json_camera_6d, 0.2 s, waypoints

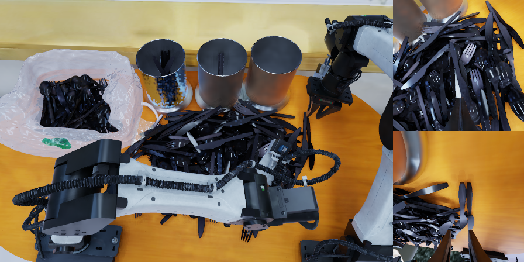R 311 -46 750, -15 64 76, 97 23 0, 23. L 135 96 659, 18 -25 95, 87 48 -3, 0. Camera 729, -3 -47 -88
{"right": {"position": [0.311, -0.046, 0.750], "rotation": [0.176, -0.736, 0.654, 0.973, 0.233, 0.000], "gripper": 0.023}, "left": {"position": [0.135, 0.096, 0.659], "rotation": [0.452, -0.838, -0.306, 0.875, 0.484, -0.032], "gripper": 0.000}}

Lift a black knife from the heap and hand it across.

{"right": {"position": [0.313, -0.043, 0.755], "rotation": [0.174, -0.732, 0.659, 0.974, 0.224, -0.008], "gripper": 0.023}, "left": {"position": [0.120, 0.087, 0.642], "rotation": [0.470, -0.831, -0.298, 0.869, 0.494, -0.008], "gripper": 0.000}}
